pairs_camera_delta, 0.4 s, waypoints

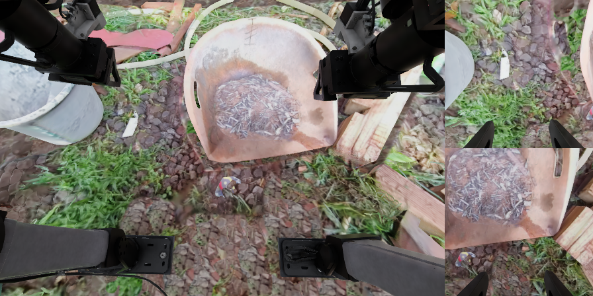R 210 -106 393, -2 9 100, 100 -3 2, 57. L -245 -138 423, 3 15 99, 99 9 -5, 57. Camera 590, -2 -37 -93

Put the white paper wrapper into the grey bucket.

R: position x=-85 y=+9 z=+158 rotation rx=-13.9 ry=+2.5 rz=+3.0 grip=-32 | L: position x=-23 y=+28 z=+175 rotation rx=-20.8 ry=-1.6 rz=+7.5 grip=-6
